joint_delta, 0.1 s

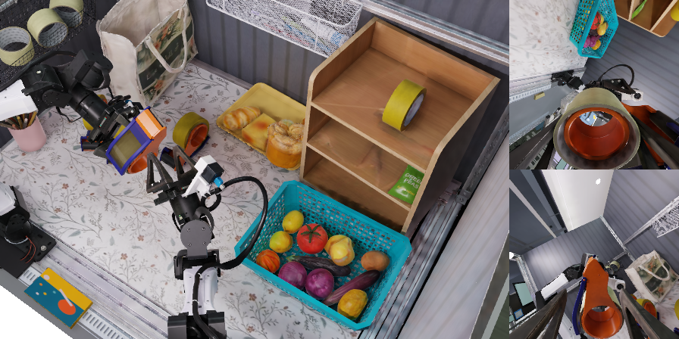R joints 38 60 22 70 -19 50, 213 -66 365, 42 74 52, 84 -10 -54, 71. L joints -28 78 80 -49 58 -77, 216 28 318, -6 -92 -40, 46 -38 80, 85. Camera -249 -593 1248, 49 33 -81, 55 -83 -1

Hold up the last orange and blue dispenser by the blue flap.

R522560571481527502501 L500500500500500500496
